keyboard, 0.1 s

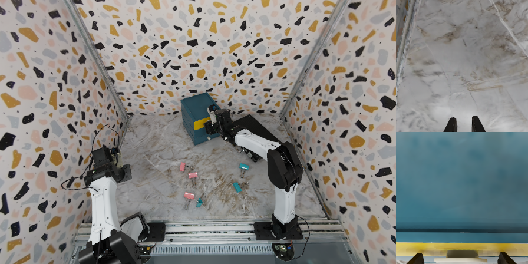R 65 686 632, -37 53 77, 90 0 43, 63. L -349 714 335, -12 89 44, 96 0 27, 12. Camera 877, 0 77 64, 100 1 0

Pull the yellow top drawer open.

R> x1 L> x1
